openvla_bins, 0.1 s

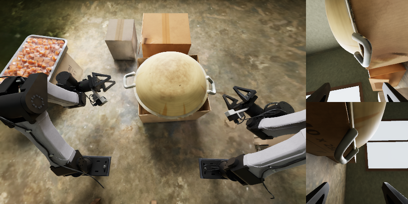R 377 -44 578, -69 -67 26, 0 -36 -93, 84. L -215 -110 604, 96 -25 10, -7 12 99, 84. Camera 762, -1 -34 -94

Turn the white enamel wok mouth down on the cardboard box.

128 128 128 128 128 128 236 128 128 128 128 128 128 236
